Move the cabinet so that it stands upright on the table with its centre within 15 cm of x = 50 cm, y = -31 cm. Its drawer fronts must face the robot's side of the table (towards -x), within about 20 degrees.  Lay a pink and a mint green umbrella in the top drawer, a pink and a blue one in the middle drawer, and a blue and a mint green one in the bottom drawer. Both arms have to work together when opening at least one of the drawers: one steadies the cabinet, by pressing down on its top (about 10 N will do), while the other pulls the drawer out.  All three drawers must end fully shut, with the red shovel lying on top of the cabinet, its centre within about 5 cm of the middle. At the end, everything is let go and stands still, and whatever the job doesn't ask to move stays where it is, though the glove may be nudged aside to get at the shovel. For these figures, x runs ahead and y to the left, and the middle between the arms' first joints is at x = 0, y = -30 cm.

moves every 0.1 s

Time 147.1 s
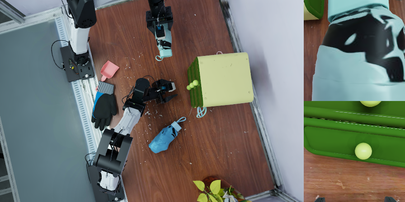C586 R522714276591534524526497404054 L507692332522585452402518487054

R508494496501506497500 L507497495495502496490
R508494496501505497500 L506497496496501497490
R508494496501505498500 L506498497497501497490
R508494496501505498500 L506498497497501497490
R508494496501505498500 L506498497497501497490
R508494496501505498500 L506498497497501497490
R508494496501505498500 L506498497497501497490
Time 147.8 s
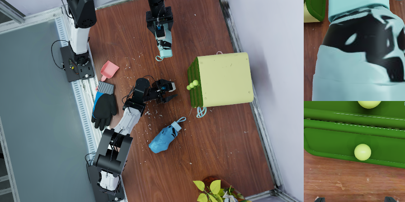C586 R523713276591533523525498403054 L507692332522584450403518487054

R507495496501505498500 L506498497497501497490
R506498496500504498500 L505499498497501498490
R503501497 L504499499
R501502498 L503499500
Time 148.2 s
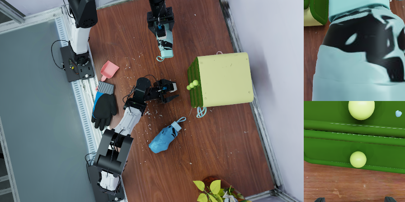C586 R524712275593532521522498403054 L508692331523582448403519487054

R501502499
R501503499
R501503499
R501503499
R515503502
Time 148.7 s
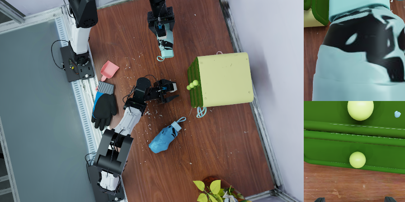C586 R524711275593531520522499402054 L509692331524582448403520488054

R529504504
R538507506
R537514507498498501500
R526519509497496502500
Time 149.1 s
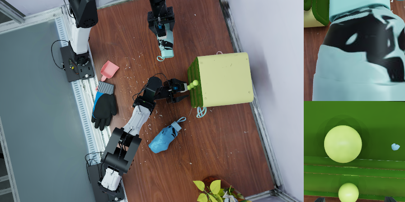C586 R537711275594530516517500401054 L509692331524582448403520488054

R518521512497495502500
R508517511498495502500
R502513509498495501500
R499510506499496501500
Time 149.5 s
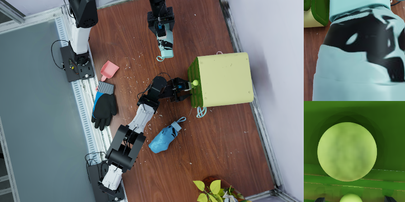C586 R540713277593531517519499402054 L509692331523582448403520488054

R500509505499497501500
R500509505499497501500
R500509505499497501500
R500509505499497501500
R500509505499497501500
R500509505499497501500
R500508505499497501500
R500506503
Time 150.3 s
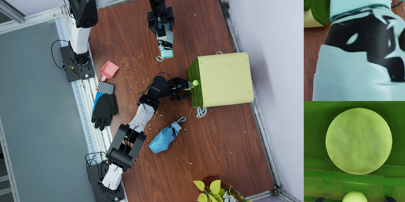C586 R540715278593532519520498402054 L508692331523582448403520488053

R500504502
R500503501
R500503501
R500502501
R500502501
R500502501
R500503501
R501502501
R501502501
R500502501
R500502501
R501502501
R501502501
R500502501
R500500501500500500460
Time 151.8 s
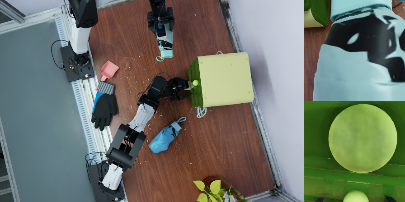C586 R540715278593532519521498402045 L508692331523582448403520488053

R500498501500500500460
R501498500500500500464
R500499501500500500478
R499499501500500500478
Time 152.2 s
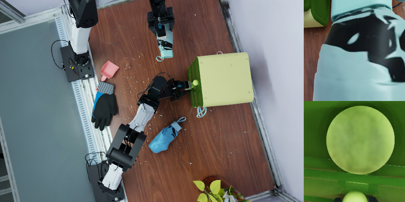C586 R540715278593532519521498402023 L508692331523582448403520488053

R498499500500500500478
R487499499500500503490
R477499498499500506490
R466499495497500514490
R456499492495501523490
R447499491493500531490
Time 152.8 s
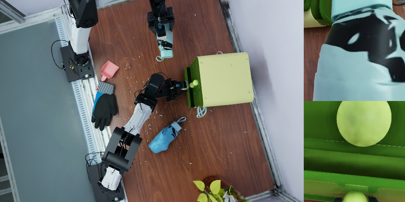C586 R534715277589543517520498402023 L508692331523582448403520488053

R444499490493500536490
R436499489493500535490
R428499488494500533490
R423498487496500524490
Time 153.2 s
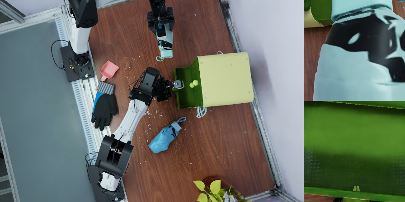C586 R520715276573567512519497402023 L508692331523582448403520488053

R423497486497500516490
R433497487499500510490
R444496489500500506490
R464496491501500505490
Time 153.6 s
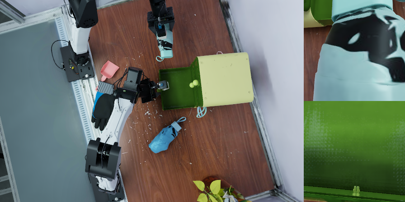C586 R503715274568573511520496402023 L508692331523582448403520488053

R478495492501500504490
R486496494501499504490
R487496494501499504490
R487496494501499504490
R487496494501499504490
R488496494501499503490
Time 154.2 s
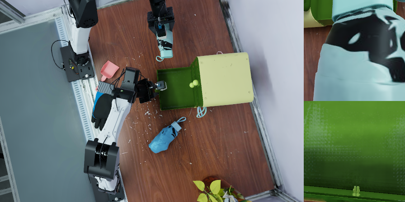C586 R501715274568573511520496402023 L508692331523582448403520488053

R488496494501499503490
R490496495501500503490
R492496497
R493496497
R493495497
R493495496
R493495496
R493495496
R493495496
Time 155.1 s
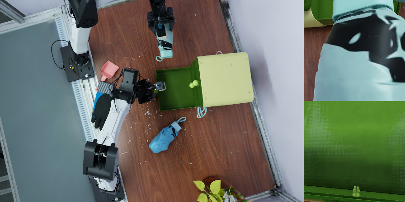C586 R500715273567573511520497402023 L508692331523582448403520488053

R493495496
R494496497
R496496498
R499496499
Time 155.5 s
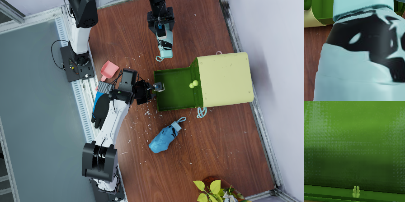C586 R498715272565575511521497402023 L508692331523582448403520488053

R501496500
R501496500
R502496500
R502496500
R502496500
R498492499501501499540
R494488498501501499540
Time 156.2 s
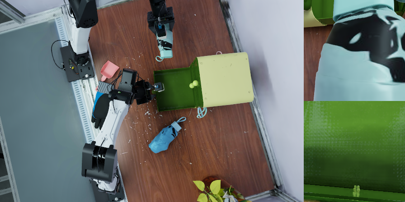C586 R497715272564576512520499402045 L508692331523582448403520488053

R486480490500500500540 L503500476501501501490
R480476481498499501528 L506499452502501502490
R481477456494495506522 L508499431502501502490
R484480436491491510510 L508495424503500500490
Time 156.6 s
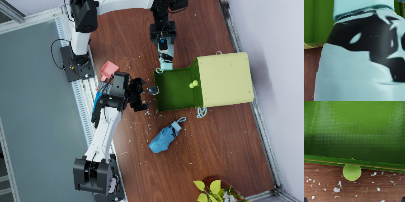C586 R491707269561578517522504403086 L510694319518582446402516492053

R499484423488483512500 L510490431505497497490
R512485423487476512500 L513490437506494496490
R522489425488472509500 L517496440505493495490
R521492428490469507500 L521501439504492493490
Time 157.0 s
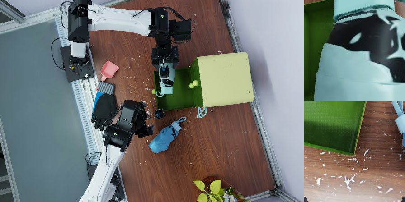C586 R493698240545587521537504407087 L511694290514583446401515496053

R517494430492467504500 L530511445502491494490
R517493432493466502500 L541516450500490495490
R516492433495466497500 L537513471500490495490
R516493434496466494500 L530510489501491496490
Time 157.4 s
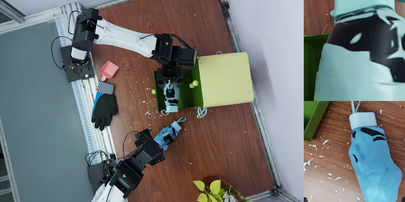C586 R501693215539587530554505416087 L517699273515583446401514493053

R507499457495472495500 L519500502502493495490
R500504483495477497500 L516493505502494494490
R495509503494481500500 L514493505502495494490
R498510503495488501500 L514494505502496493490
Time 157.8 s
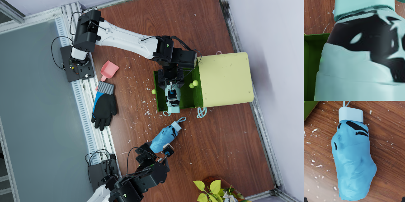C586 R502691208537585536567502426087 L518700273516583446401513491052

R501509500495493501500 L514494505502497493490
R502508499496495501500 L513494505502497493490
R503508499496497500500 L512494505502497494490
R503508499496497500500 L512494505502497494490
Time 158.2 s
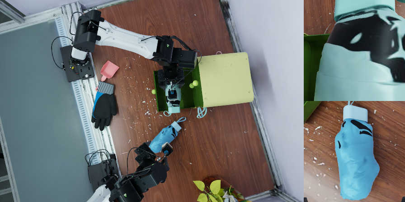C586 R501691208536586537570502428087 L518700273517582446401514491052

R504508498496498500500 L512494505502497494490
R504507498496498500500 L512494505502497494490
R504507498496498500500 L512494505502497494490
R504507498496498500500 L511495505502497495490
R504507498496498500500 L508495504502498496490
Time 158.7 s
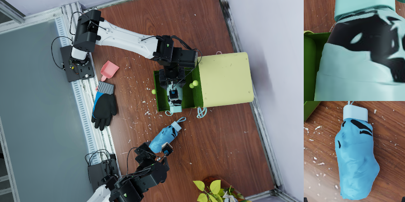C586 R501691208536586537570502428087 L520700274520583447402517489052

R504507498496498500500 L505495502501498497490
R504506498496498500500 L503495501
R503504499497499500500 L503495500
R503502499 L502495500
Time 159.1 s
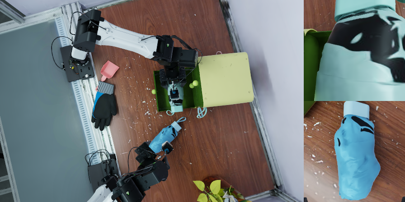C586 R501693208534587536571501430087 L521700274521583448402517488052

R503500499 L501495500
R503500498 L501495500
R503500499 L501495500
R503500499 L501495500
R503500499 L501495500
R503500498 L501495500
R503500498 L501495500
R503500499 L500495500
R503500499 L500495500
R503500499 L500496500
R503499499 L499496500
R502499500 L499495500
R509518508499499499495 L502506508502500497490
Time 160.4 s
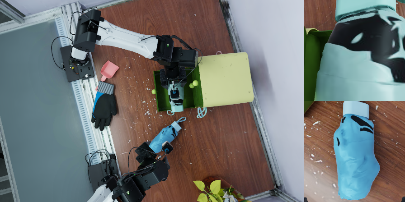C586 R502693208534587535571501430086 L521700274522583448402518488052

R516537515499499499495 L505516516503500494490
R521550520 L508528518505500492490
R524549524501499497500 L510535517506500491490
R527536525504500493500 L514534510505501490490
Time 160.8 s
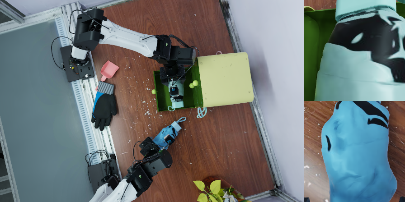C586 R504712211527591531573501431082 L523707279527583452404523486052

R529525525506501491500 L517533504504502490490
R528523524506501492500 L518534503503502492490
R525524522505502493500 L517540503503502494490
R519515517504502494500 L509537502502502497490
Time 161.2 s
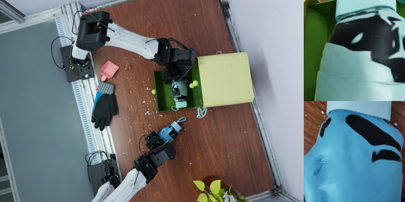C586 R509721216530590533573501432082 L528712279534581453406532487052

R513504512504502495500 L503529503
R511495508504502495500 L500518502
R508496506503501496500 L501514502
R505497504502501498500 L499514501
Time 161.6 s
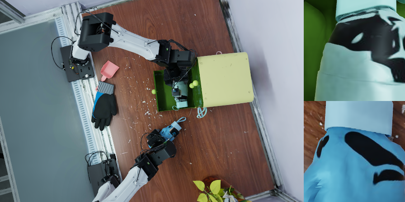C586 R511722218533588535573500432082 L529715280536581453407534487052

R504498503 L497515502
R503499502 L497515502
R503499502 L497515502
R503499502 L497516502502501502490
R503499502 L497516502502501502490
R503499502 L497515501502501502490
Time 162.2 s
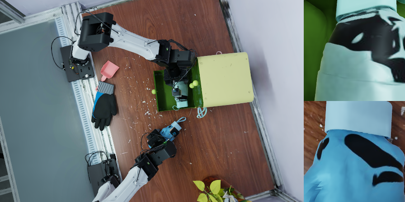C586 R512722218533588535573500432082 L530715280536581454407534487052

R503499502 L496515501501502502490
R502499501 L496515501501502502490
L496515501501502502490
L496515501501502502490
L496515501501502502490
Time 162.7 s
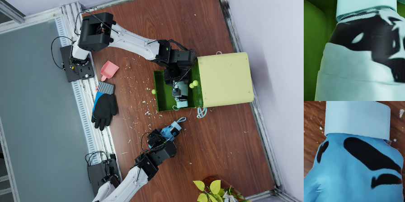C586 R512722219534587535573500431082 L530715280537581454407535487052

L496515501501502502490
L496515501501501503490
L496513500501501503490
L497508500
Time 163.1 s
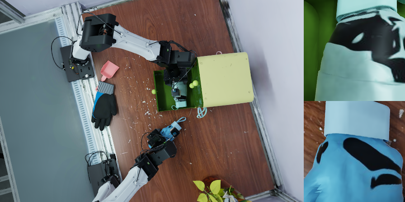C586 R512722219534587535572500431082 L529719280535582454406533488052

L498503500
L498502500
L498502500
L498502500
L498502500
R501500501500500500460 L498502500500500501514
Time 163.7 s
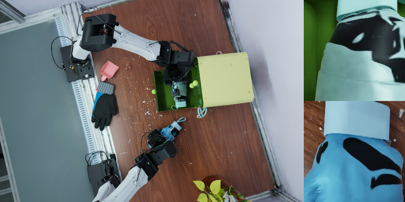C586 R512722219534587535572500431073 L529719280535582454406533489052

R501500501500500500460 L499502500500500501513
R501500501500500499460 L499501500500500501511
R501499500500500499460
R501499500500500499460 L499502500
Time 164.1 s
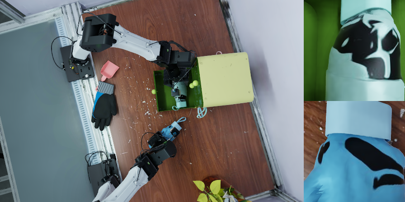C586 R512722219533587536572500431050 L529719280535582454406533489064

R501499500500500499460
L496495500
L494489499500500502500
L488476499500500504500
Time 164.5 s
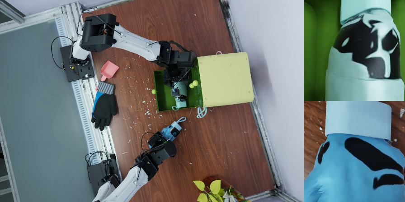C586 R512722219533587536572500431050 L528719280534582454406532489064

L484462498499500505500
R497488497 L481440497
R493476493 L479423496
R486456486 L472429515495492503500
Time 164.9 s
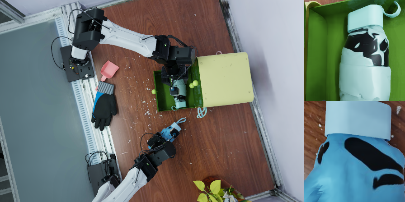C586 R511720217534588534572499431050 L525704281534582454406532488064

R483440483 L465443535491484508500
R490436504501492500490 L458462558485475513500
R497440525500484501490 L456476574482468516500
R503453550498474501490 L455480575479465516500
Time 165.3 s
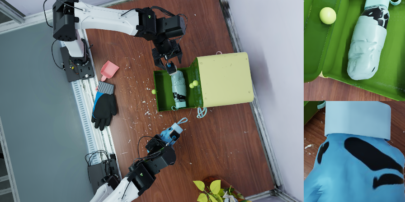C586 R511700220536585538576497435049 L516691302541579455411524461064

R502463566498467500490 L456477569477465513500
R500475577496461500490 L458474565476464509500
R501479581496458499490 L458474564475463507500
R499484583498457497490 L470481537481475505500
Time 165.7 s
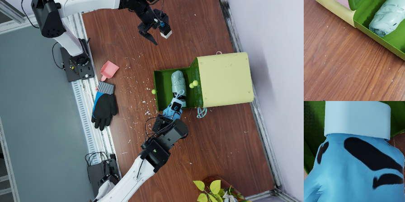C586 R515693245522587544594493466049 L505685329555573460434508425064

R494488583501457496490 L482488510487488504500
R491504579504460501490 L491494488491498503500
R490517577506463506490 L493497485493500503500
R491515550505474507490 L493497488494500503500
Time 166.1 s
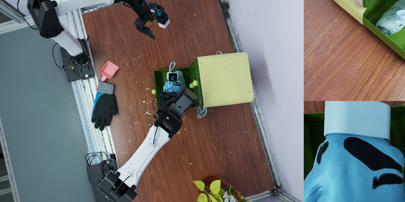C586 R517697272506586550600493502049 L503683331557571459439503421064

R489506524504484506490 L493497489495500503500
R487492505504491504490 L494497490496500503500
R490483504505494503490 L494497490496500502500
R492483505505495502490 L494497490496501502500
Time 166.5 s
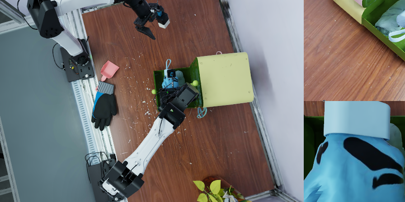C586 R516701274499587550600496509049 L503684331557571459439502420064

R493483504505496502490 L494497491497501502500
R493483504505496502490 L494497491497501502500
R493483504504496502490 L494497491497501502500
R494483504504496502490 L494497491497501502500
R494483504504496502490 L494497491497501502500
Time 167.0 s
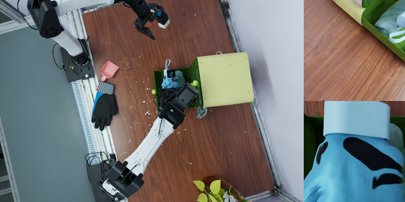C586 R515701274499587550599496509049 L502684331557571458439502421064

R494483504505496502490 L494497491497501502500
R494484504505496502490 L495496492497500502500
R494485504504497502490 L497496494
R494485504504497502490 L498496497
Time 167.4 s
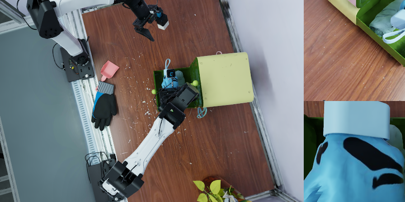C586 R515701274498586550599496510049 L501683329555571457439499421064

R494485504504497502490 L499497499
R494485504504497502490 L499497499
R494485504504497502490 L500497500
R494485504504497502490 L500497500
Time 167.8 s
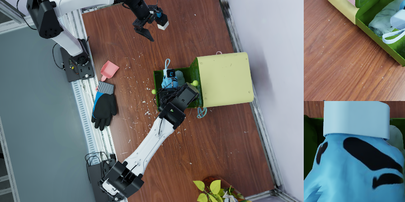C586 R515700274498586551599497510049 L501683328555572456439498421064

R495486503504497501490 L500497500
R497488502503498501490 L500497500
R498491501 L500497500
R499491501 L500497500
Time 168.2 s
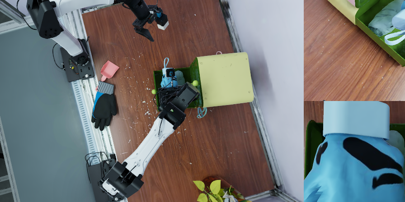C586 R514699275496585552599498512049 L501683328554572456439498421064

R499492501 L500497500
R499494500 L500498500
R499494500
R499494500
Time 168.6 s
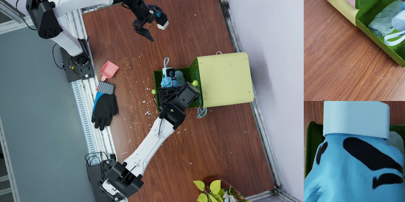C586 R514698275496585552599498512049 L501683328555571456439498421064

R499494500
R499494500
R498507498500499502490
R498521497498499504490
R497533496496499506490
R496546496494499508490
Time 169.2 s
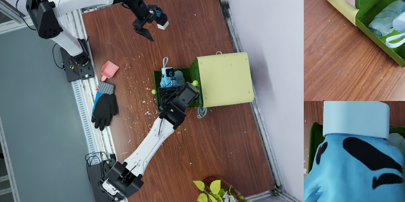C586 R513699276493585552599500513049 L501683328555571456439498421064

R497555496494500508490
R498558496494500508490
R499554496496500506490
R501549498498500505490
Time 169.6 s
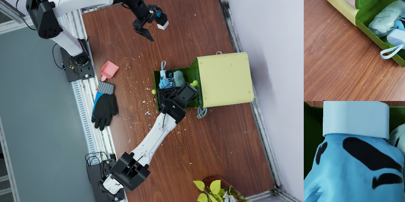C586 R512712275488587548599506514049 L501683328555571456439498421064

R502537498499500504490
R502528497499500503490
R502520496
R501518496
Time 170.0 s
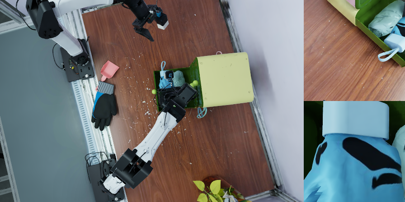C586 R512715276487586549599507514049 L501683328555571456439498421064

R501518495498501502490
R501519494497501502490
R501519494497501502490
R501519494497501502490
R501519494497501502490
R501519494497501502490
R501518494497501502490
